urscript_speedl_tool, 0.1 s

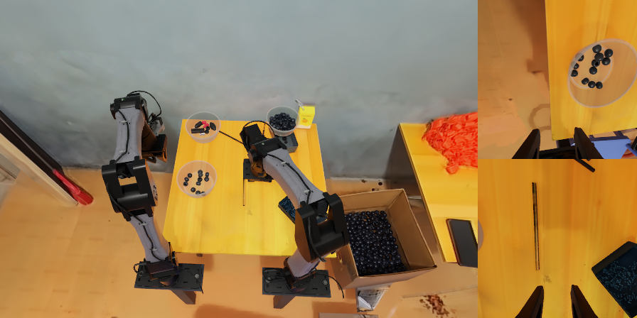R 68 855 488, 1 96 27, 100 -1 -2, 29. L -264 827 537, 16 99 -2, 99 -16 -3, 35. Camera 1000, 0 84 54, 100 0 0

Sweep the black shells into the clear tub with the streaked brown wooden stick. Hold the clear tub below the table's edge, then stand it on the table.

halt
